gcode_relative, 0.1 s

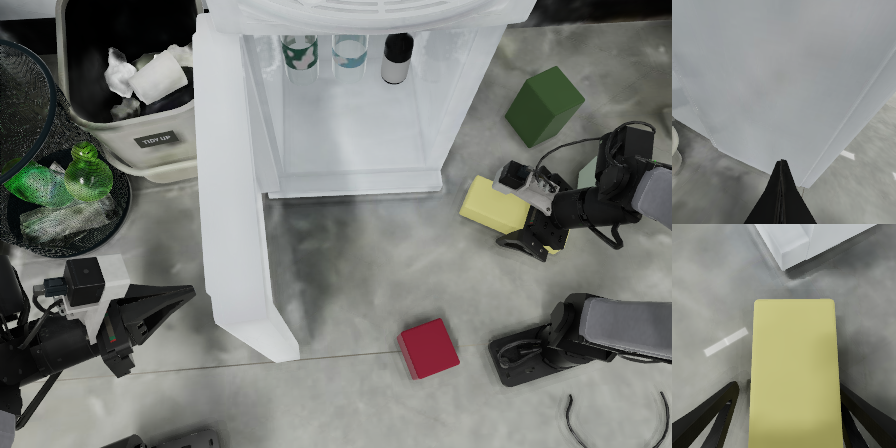R 213 -329 22, 35 42 -84, 75 -66 -2, 91. L 174 166 239, 17 -96 -24, -97 -21 13, 0. Camera 24 34 745, 34 -10 -94, -28 -96 0

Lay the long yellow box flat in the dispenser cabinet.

T1 G91 G1 X0.0 Y0.0 Z0.0 A0.0 B0.0 C0.0 S51.3
